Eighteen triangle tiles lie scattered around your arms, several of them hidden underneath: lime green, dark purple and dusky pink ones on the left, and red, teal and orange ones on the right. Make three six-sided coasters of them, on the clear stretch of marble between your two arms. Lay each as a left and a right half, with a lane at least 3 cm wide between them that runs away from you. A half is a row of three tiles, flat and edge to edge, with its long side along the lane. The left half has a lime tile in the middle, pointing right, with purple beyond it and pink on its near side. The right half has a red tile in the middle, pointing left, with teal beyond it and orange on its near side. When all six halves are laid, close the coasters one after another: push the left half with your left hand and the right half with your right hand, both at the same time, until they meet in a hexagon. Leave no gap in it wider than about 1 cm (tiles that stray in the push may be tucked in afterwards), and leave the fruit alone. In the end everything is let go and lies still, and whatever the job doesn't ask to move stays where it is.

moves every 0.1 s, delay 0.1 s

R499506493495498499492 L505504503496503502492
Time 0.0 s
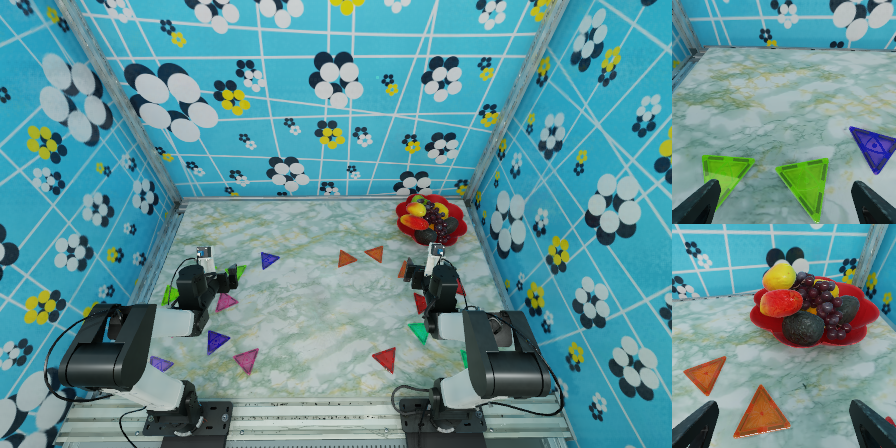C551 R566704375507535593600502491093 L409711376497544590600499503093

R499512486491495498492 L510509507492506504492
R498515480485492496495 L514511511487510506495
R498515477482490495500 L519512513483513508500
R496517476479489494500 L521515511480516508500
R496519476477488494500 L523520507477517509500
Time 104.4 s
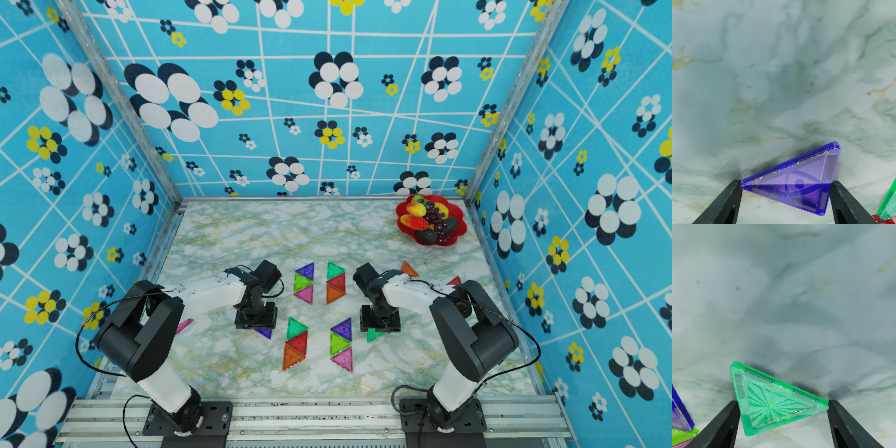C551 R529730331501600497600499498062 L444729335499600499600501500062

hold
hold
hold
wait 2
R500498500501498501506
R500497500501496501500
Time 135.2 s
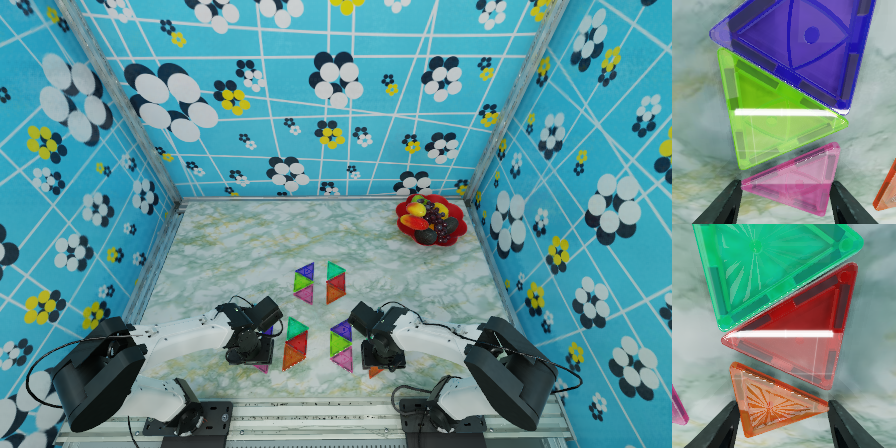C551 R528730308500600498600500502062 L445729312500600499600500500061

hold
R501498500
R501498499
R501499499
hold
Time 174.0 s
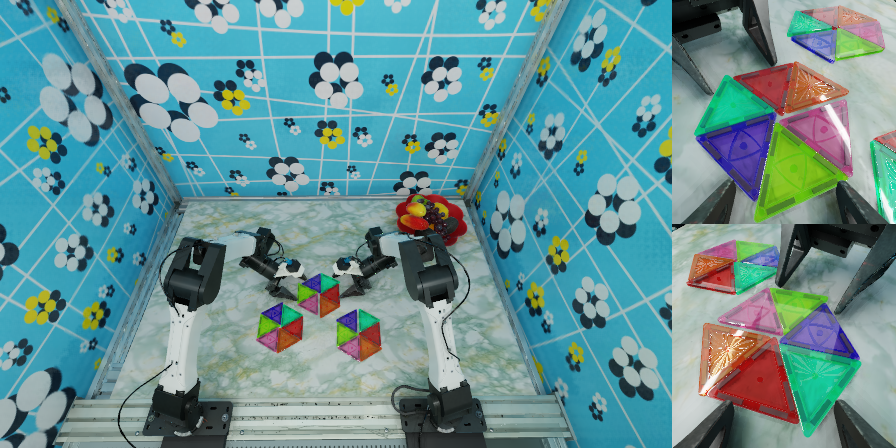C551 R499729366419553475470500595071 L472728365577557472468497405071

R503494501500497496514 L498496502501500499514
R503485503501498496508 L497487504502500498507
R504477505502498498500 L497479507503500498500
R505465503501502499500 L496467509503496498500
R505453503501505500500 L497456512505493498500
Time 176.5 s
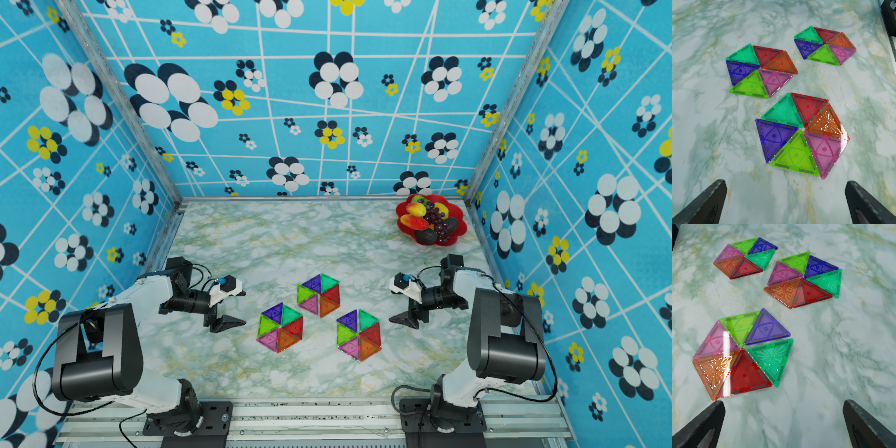C551 R539711341422561514523508597084 L435707338580558514522493403084

R508478492509505504500 L486494501507494499500
R504479495509503504500 L490495504506496499500
R503480496509502504500 L490496504506496499500
R503481496509502504500 L491495504506496499500
R504480496508502504500 L489495504506496499500
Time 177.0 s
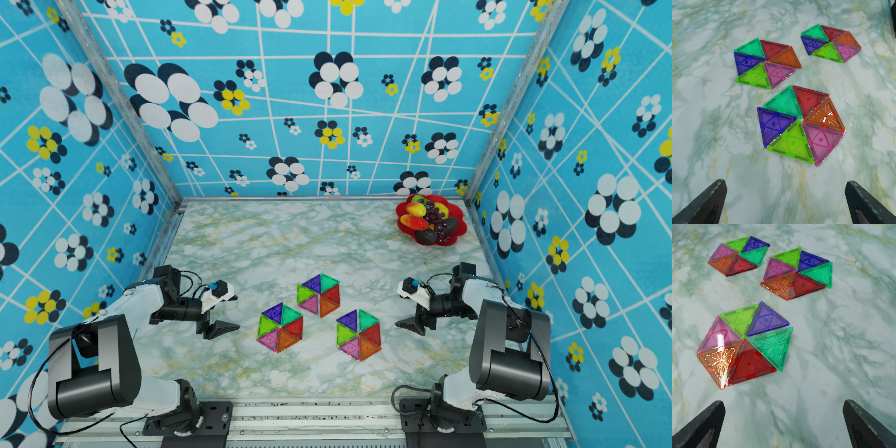C551 R542711338423561519530507595084 L432707336579558519528494404084

R504480496509502504500 L490494504506496499500
R504480496509502504500 L489495504506496499500
R502480496509502504500 L492495505506497499500
R499480498509500504500 L495495506506499499500
R496480499508499504500 L497495508506500499500
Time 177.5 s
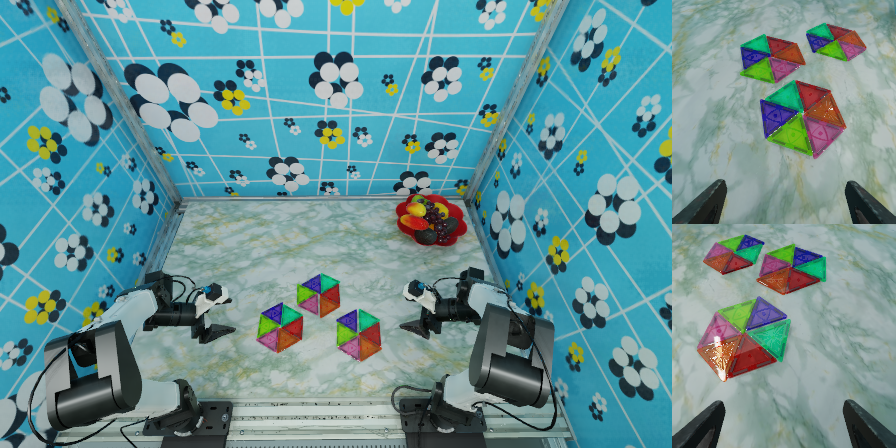C551 R545710337424561523533507594084 L429706334578558523532494405084

R496480500508499504500 L497495508506500499500
R496480501508499504500 L497495508506499499500
R496481501509499504500 L497495508506499499500
R497482502508500504500 L497495508505499499500
R497486502506500504500 L498496508505500499500
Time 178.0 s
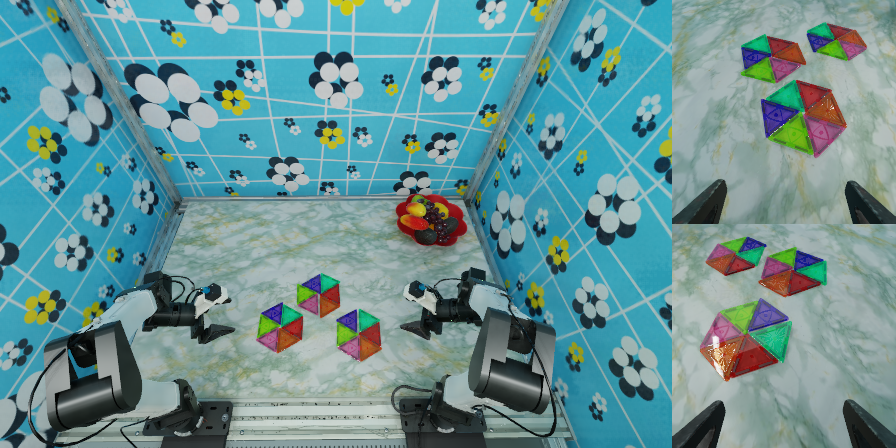C551 R545708336423559525532503595084 L428706335578558524532496405084

R497491502503500503500 L499496506504500499500
R498496501 L500496505503500498500
R499498502 L500496504
R500499502 L500497503
L500498503
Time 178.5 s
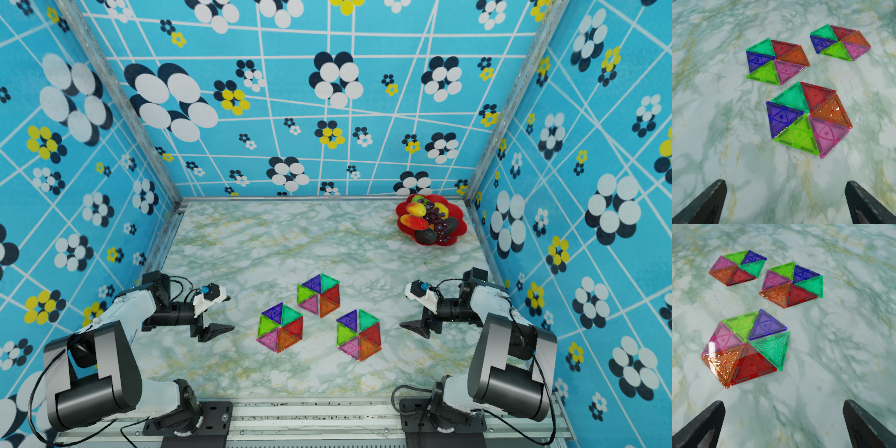C551 R544706337421556526532502595084 L428706336578557526532499405084

L500499502
hold
hold
hold
L506506504497496503460
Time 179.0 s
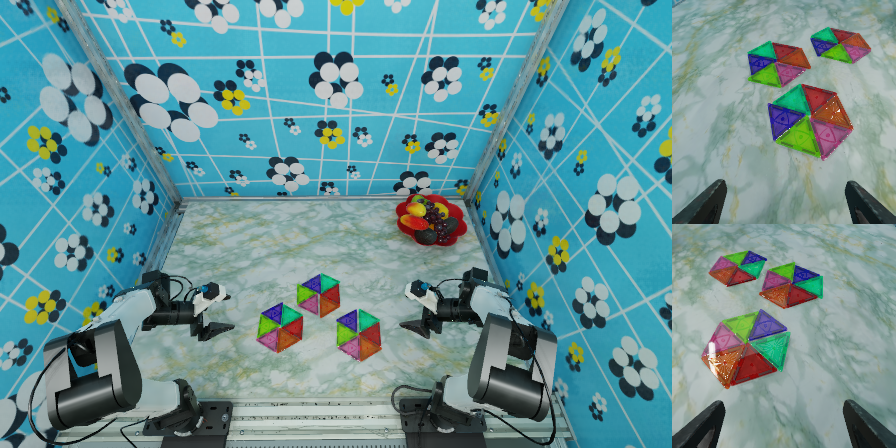C551 R544706337421556526532502595084 L428705336579556526532499405084

L511512508494492505460
L516517510490486508460
L515523510486482511460
L511525515484477513464
L508525519484474514486
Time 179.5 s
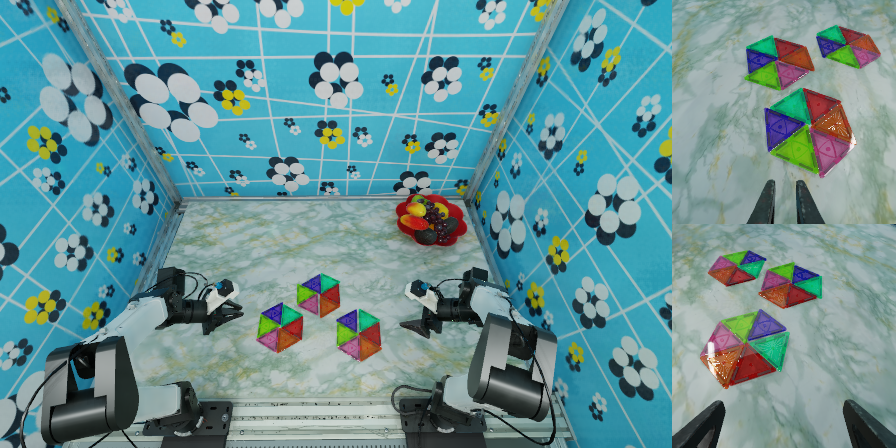C551 R544706337422556526532501595084 L436709338573563526540491409000

L506524521484472515500
L506522522485471516500
L505520524486471516500
L505519526487471516500
L505514530489471516500
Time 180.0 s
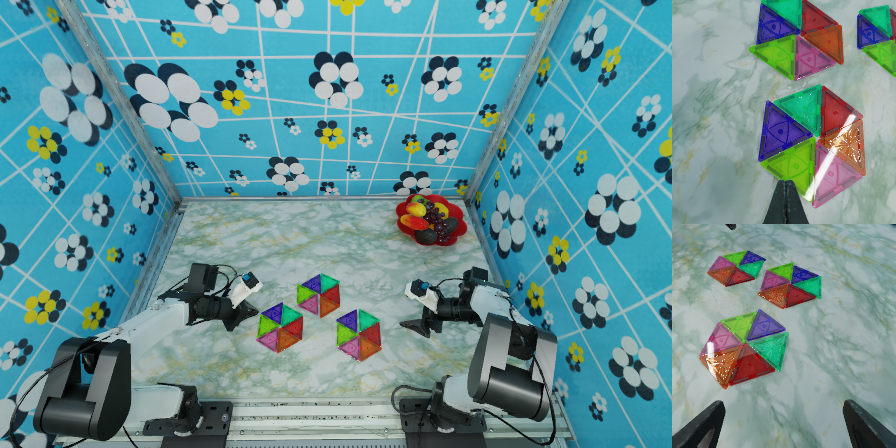C551 R544705337422556526533501595084 L444717341557579523562478424000

L507510532491471516500
L508508531492471517500
L508507529491471517500
L507506525490471517500
L505506522489472517500
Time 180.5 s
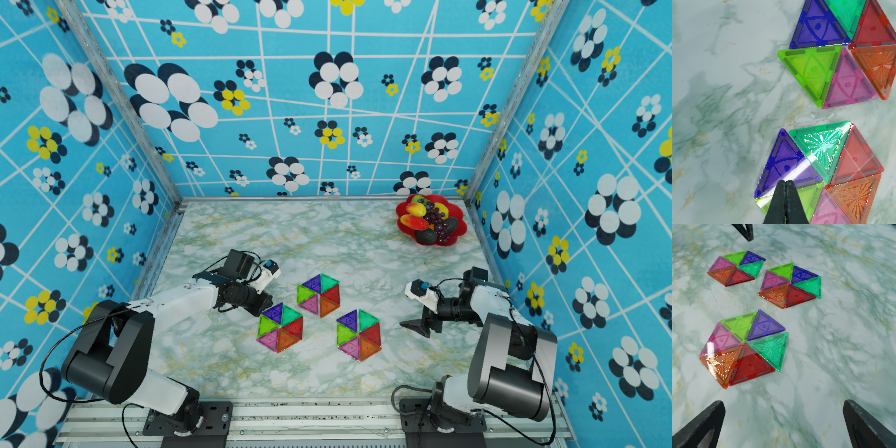C551 R544705337422556526533501595084 L453720350538590521581479446000

L505505520489472517500
L505505517488473517500
L506505515488474518500
L505505513488475518500
L498505507491480515500
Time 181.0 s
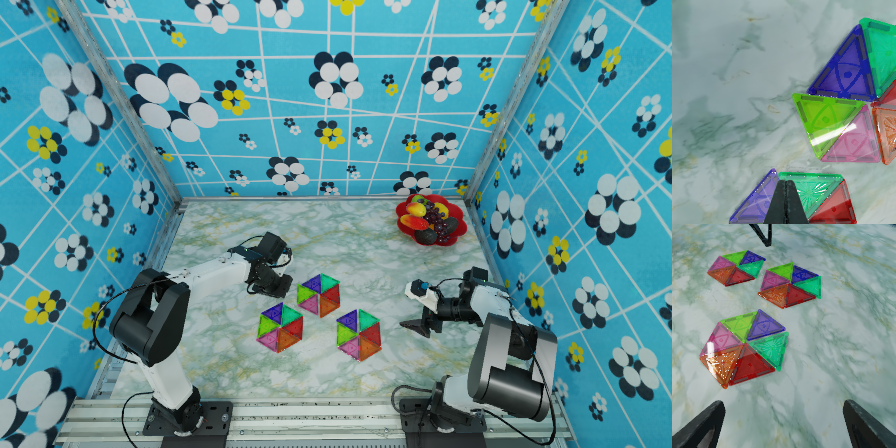C551 R544706337422556526533501595084 L462721359521597512595483472000

L495506503492482515500
L493506501492484515500
L498506504493486514500
L497506503495488513500
L493507499497490512500
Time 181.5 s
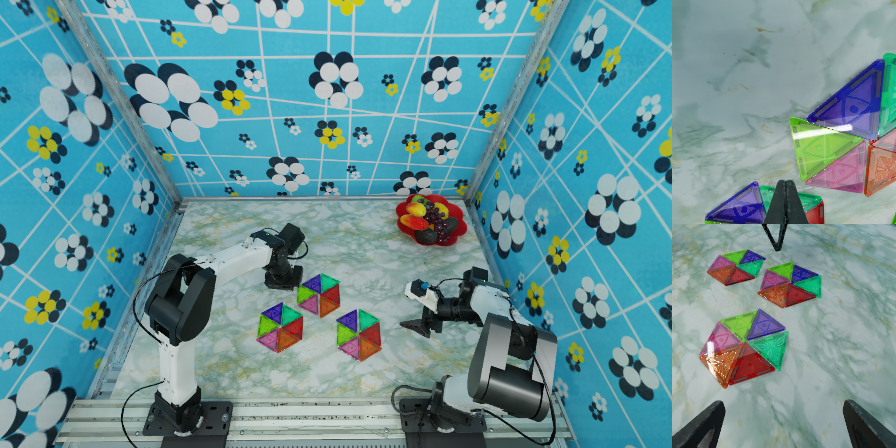C551 R544706337422556526533501595084 L466722362511599503599489490000

L491508498497491511500
L492510499498492511500
L493510501499493511500
L494510501499494510500
L493507501500496509500
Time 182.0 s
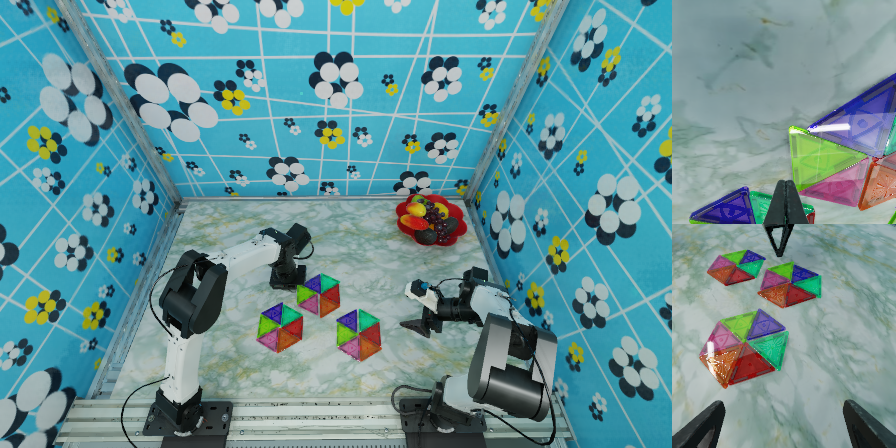C551 R544706337422556526533501595084 L467725361507600498600493498000

L492504501501497509500
L491502500502498508500
L491501501502498508500
L491502501502499508500
L491502501503499508500
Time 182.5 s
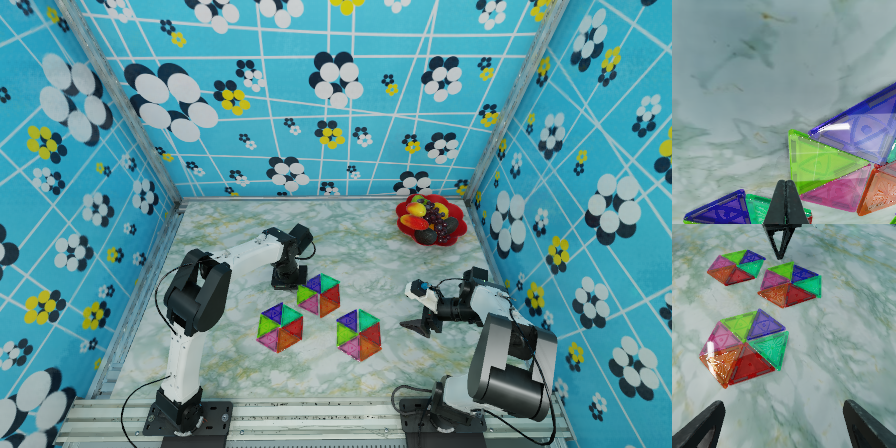C551 R544706337422556526533501595084 L467726362506600497600494500000

L492502501502499507500
L493502501502499505500
L494502500501499504500
L496501500
L498501499
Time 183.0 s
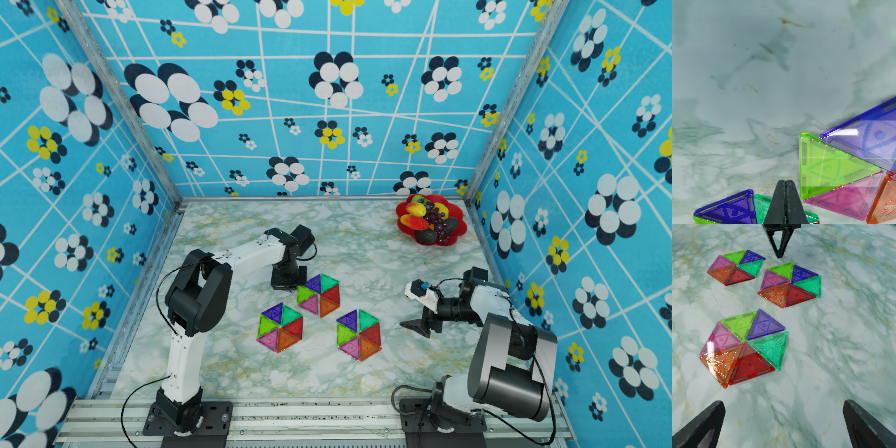C551 R544706337422556526533501595084 L465726362500600499600500501000

hold
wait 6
L500504498
L500507497
L501509496
L502509497
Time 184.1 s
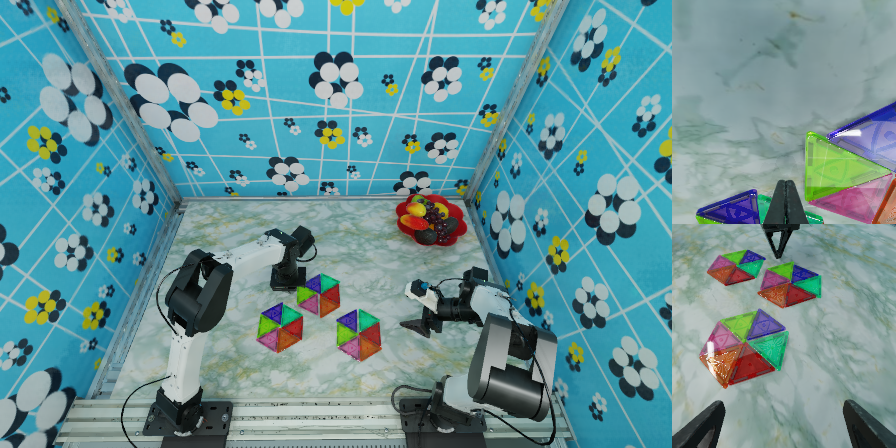C551 R544706337422556526533501595084 L464727360498600498600502501000

L503508500
L504508502
L503506503
L503504503
L503502502
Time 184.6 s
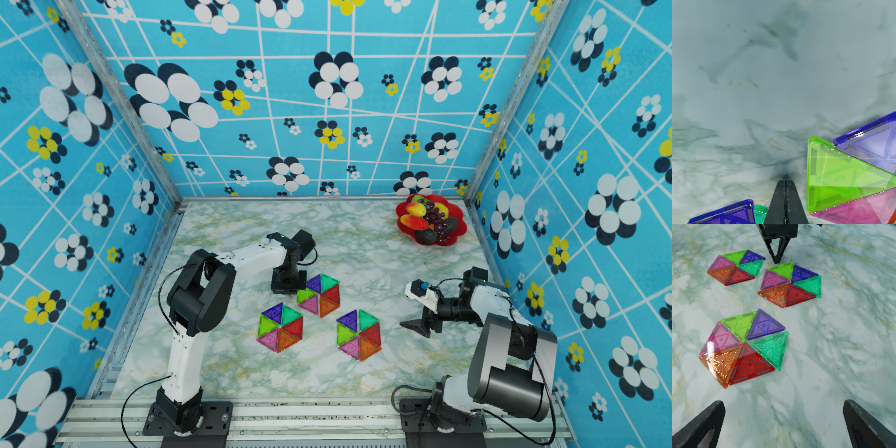C551 R544706337422556526533501595084 L464730360498600498600502500000

L502501502
L502501502
L502501502
L502500502
hold
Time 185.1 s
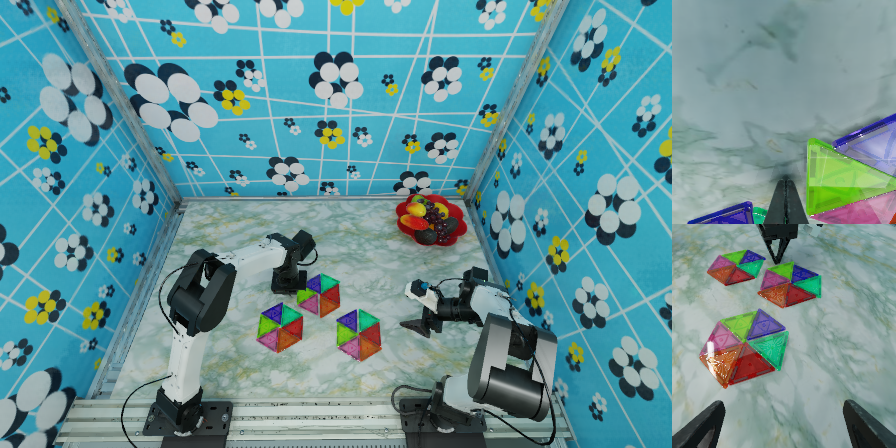C551 R544706337422557526533501595084 L464730360498600498600502501000

L504500502
L506500503
L509500504
L509500504
L510500503
L509500501
L508500501
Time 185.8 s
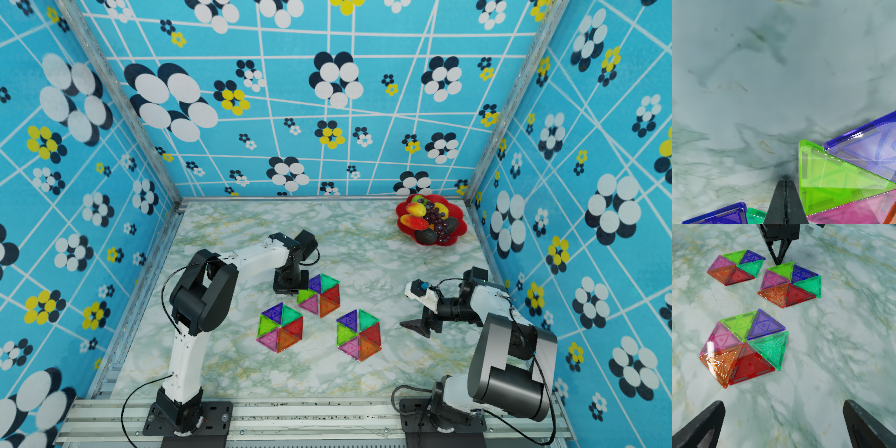C551 R544706337422557526533501595084 L466730361498600499600502501000

L507500501
L506500502
L505500502
L504500502
L503500501
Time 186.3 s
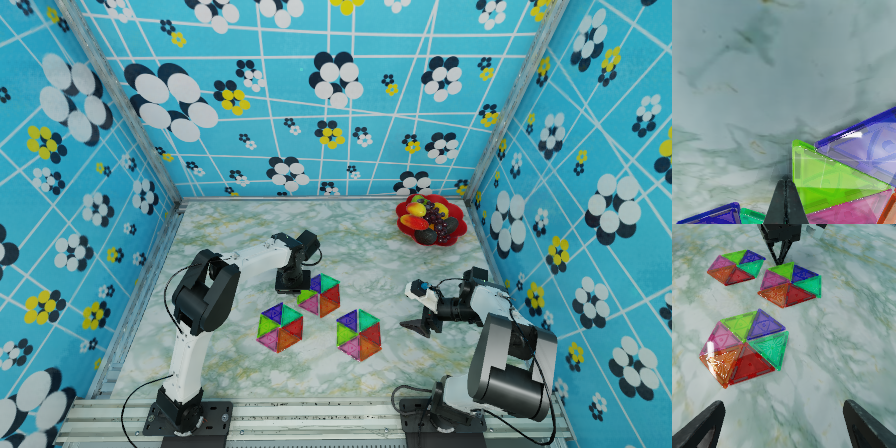C551 R544706337422557526533501595084 L467730361498600499600502501000

L502500500
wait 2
L503500499
L504500498
L505500497
L505500497
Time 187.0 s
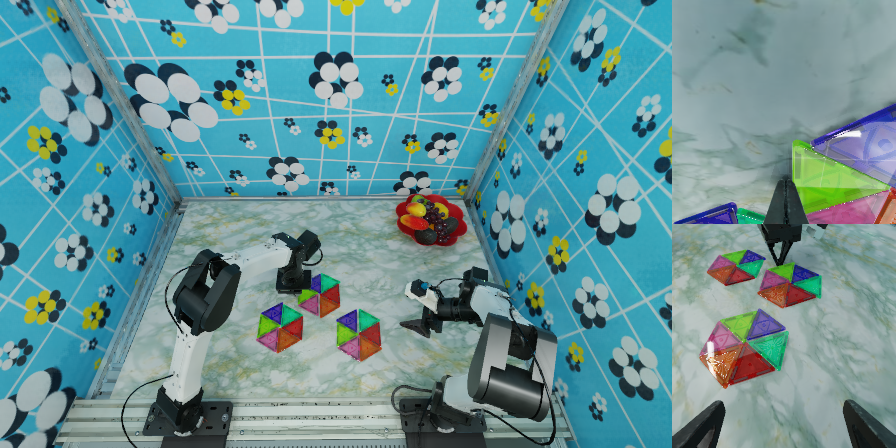C551 R544706337422557526533501595084 L468730361498600499600502501000

L503500498
L501500498
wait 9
L498500499
L496499500
L494494500
L492489500
L487477498
L481465496
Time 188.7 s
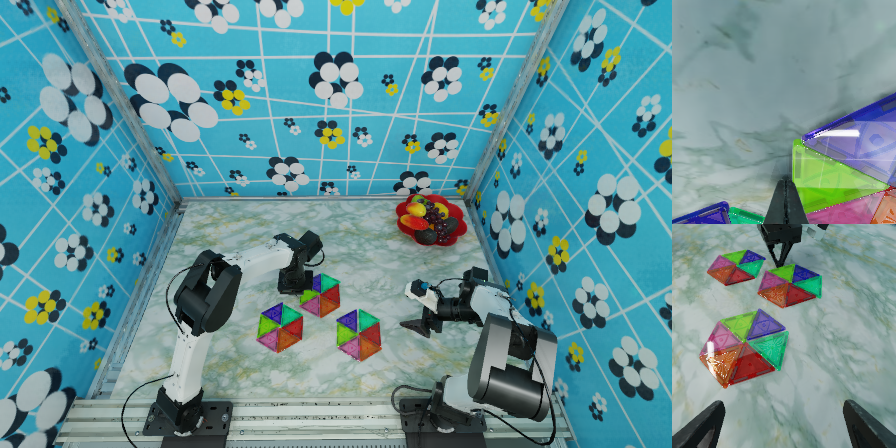C551 R544706337422557526533501595084 L469730360499600499600501501000

L483466496
L486470499
L489480501
L491486501
L491487502
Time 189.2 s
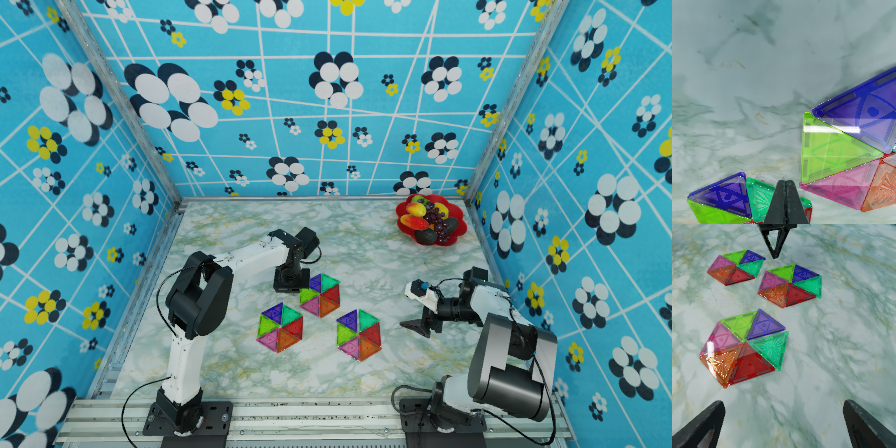C551 R544706337422557526533501595084 L467724358498600498600502500000

L492487502
L493487503
L496490502
L498495500
hold
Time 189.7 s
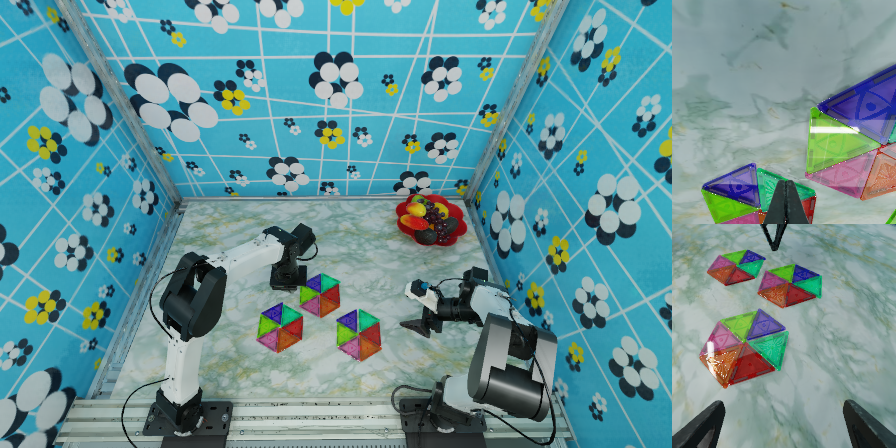C551 R544706337422557526533501595084 L465721359499600499600501500000

L499502500
L499502500
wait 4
L501491501500500499540
L501481501500500499540
L501469501500500500540
L502457503502500499540
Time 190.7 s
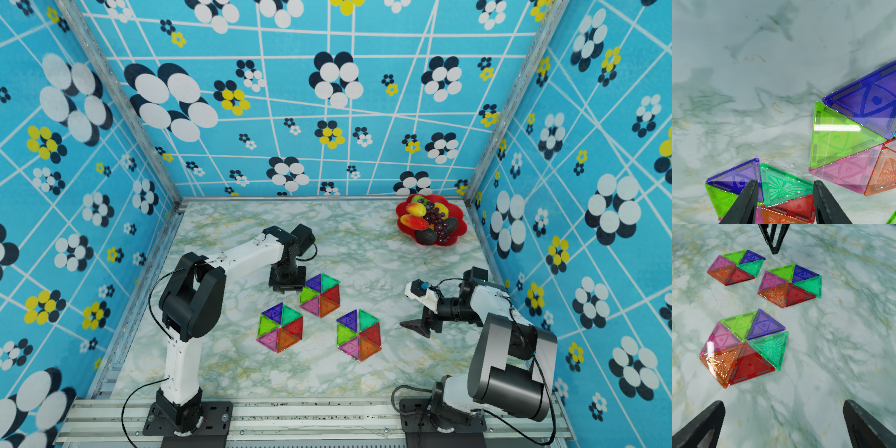C551 R544706337422557526533501595084 L465719358498600497600502500046

L496448501502500499538
L489444496501500499519
L475457490
L464473485
L460487482
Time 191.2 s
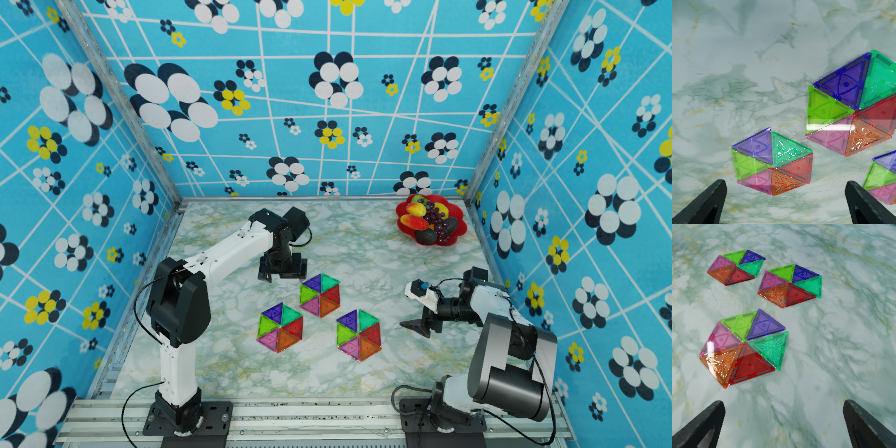C551 R544706337422557526533501595084 L460702358501600501600499501084

L459497481
L461501483
L463501486
L463500489
L464500491503502499500
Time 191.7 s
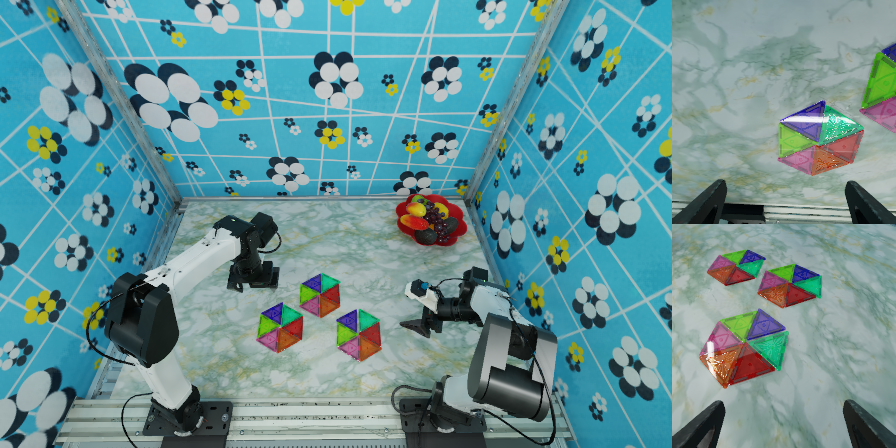C551 R544706337422557526533501595084 L442701349498600496600502502084

L464501491502503499500
L464501490502503499500
L466500491502503499500
L470500492502503499500
L476499495502504499500
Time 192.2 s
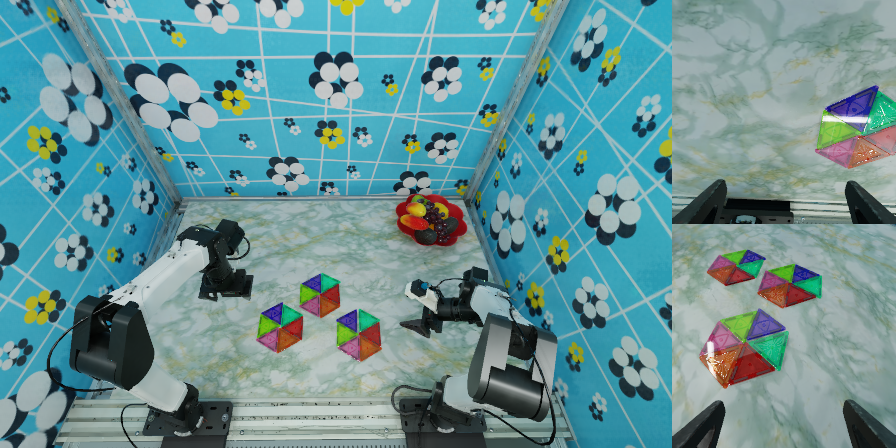C551 R544706337422557526533501595084 L426701343499600497600501503084

L481500496501504500500
L485501497501503500500
L488501498
L491501499
L493500500
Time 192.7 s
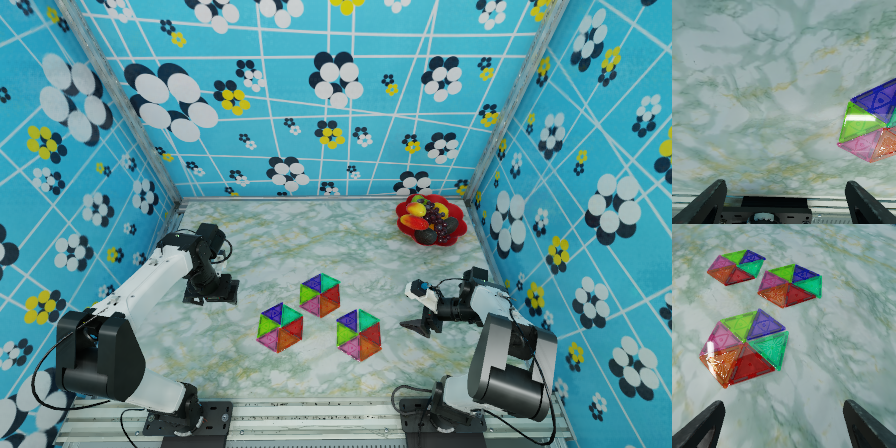C551 R544706337422557526533501595084 L419701340499600497600501501084

L493501500
L492501500
L491501500
L491500500
L494500501
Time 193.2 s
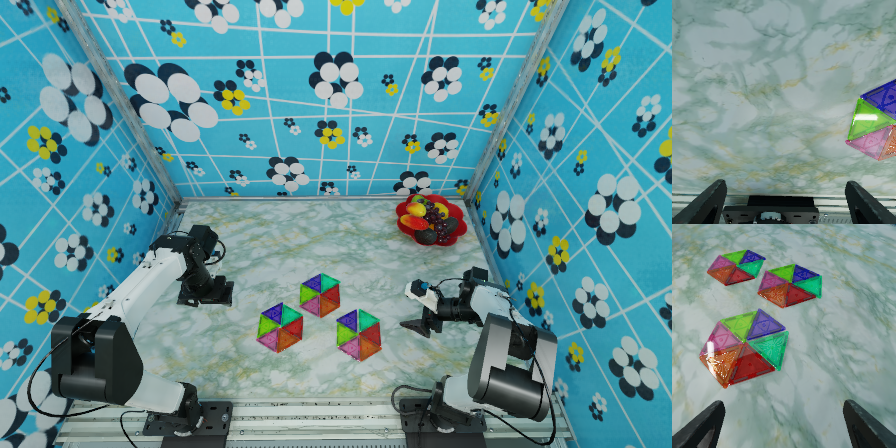C551 R544706337422557526533501595084 L416701339500600497600501501084

L497500502
L499501502
L500501502
L500501502
L500501502
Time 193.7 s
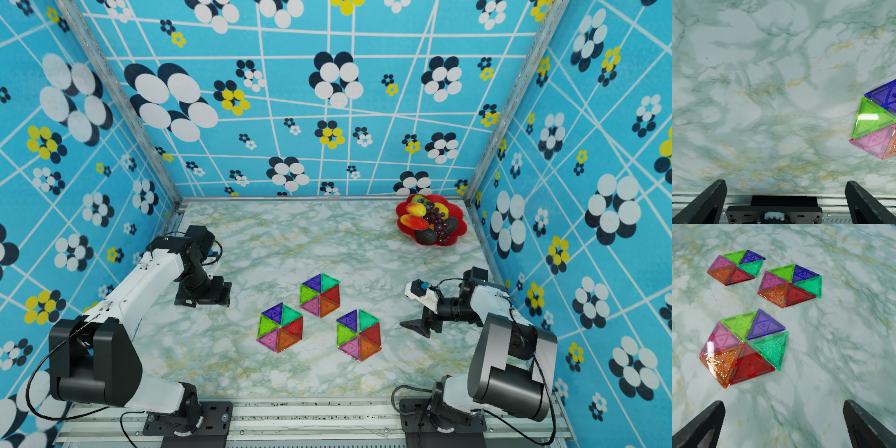C551 R544706337422557526533501595084 L415701339500600498600500500084

L500501502
hold
hold
hold
hold
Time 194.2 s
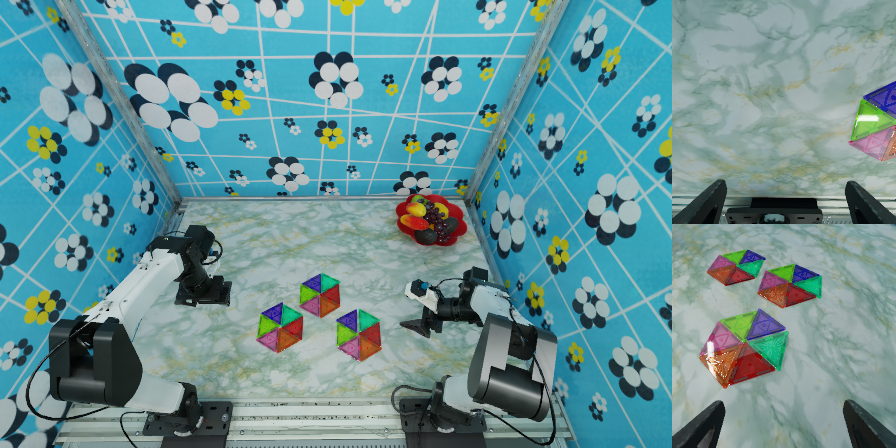C551 R544706337422557526533501595084 L415701340500600499600500500084

hold
hold
hold
hold
hold
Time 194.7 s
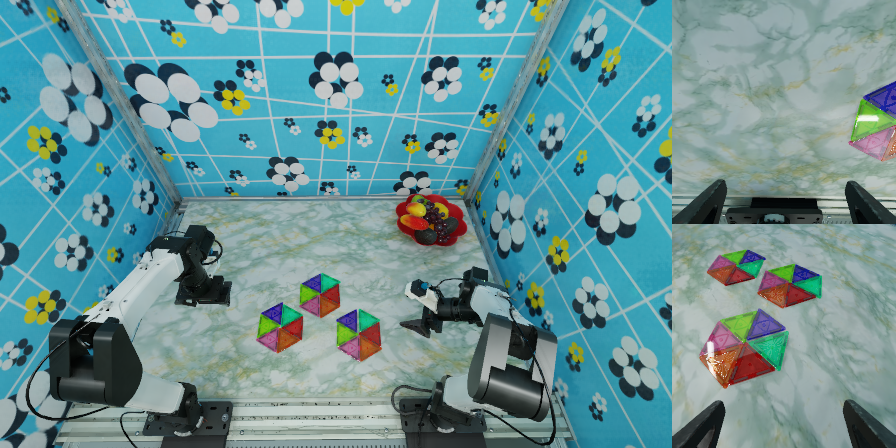C551 R544706337422557526533501595084 L415701340500600499600500500084

hold
hold
hold
hold
hold
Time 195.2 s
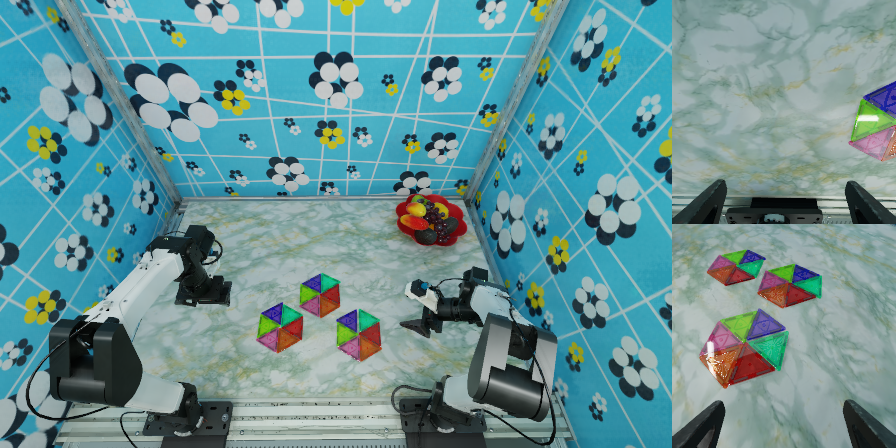C551 R544706337422557526533501595084 L415701340500600499600500500084

done
